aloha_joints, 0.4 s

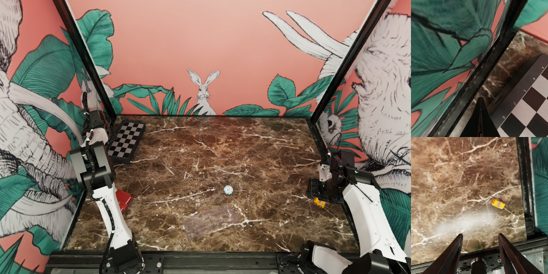R joints -15 63 53 -65 0 -1, 209 -359 141, 26 -7 -96, -25 -97 1, 60. L joints 23 135 106 -24 -8 -9, 541 556 51, 50 36 -79, 57 -82 -1, 0. Camera -124 67 878, 64 -1 -77, 0 -100 2
[0.402, 2.355, 1.856, -0.416, -0.132, -0.153, 0.00, -0.253, 1.102, 0.932, -1.135, 0.002, -0.020, 0.64]

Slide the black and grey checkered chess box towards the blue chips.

[0.379, 2.329, 1.701, -0.221, -0.052, -0.051, 0.00, -0.253, 1.102, 0.932, -1.135, 0.002, -0.020, 0.64]
